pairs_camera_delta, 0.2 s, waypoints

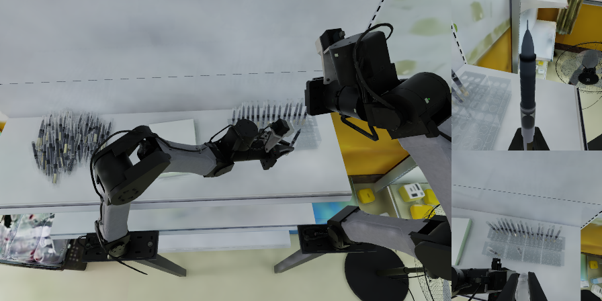R 189 -131 593, -18 -31 93, 98 -18 12, 11. L 183 -8 797, 93 -6 36, 26 81 -53, 9. Camera 831, -2 -46 -89

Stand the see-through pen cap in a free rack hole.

R: position x=+1 y=+7 z=+16 rotation rx=-2.8 ry=+1.1 rz=-1.2 grip=-11 | L: position x=-14 y=+10 z=-3 rotation rx=-4.3 ry=-5.3 rz=+0.7 grip=-9
